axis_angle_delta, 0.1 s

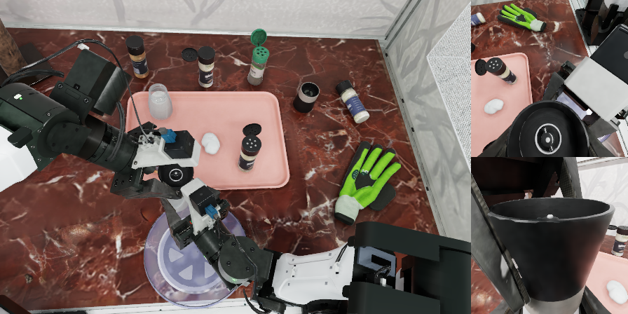R 217 37 153, 82 58 -2, 57 -82 -5, 51. L 216 32 207, -11 -73 -68, -99 16 -1, 52. Camera 7 -1 711, 43 -11 -89, -6 -99 10

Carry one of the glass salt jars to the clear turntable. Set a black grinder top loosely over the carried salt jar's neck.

right position: 0.0 0.2 0.6; rotation: 0.92 -0.34 0.17 0.8; gripper: 1.0
left position: 0.0 0.2 0.3; rotation: 0.75 -0.65 -0.11 4.4; gripper: 1.1
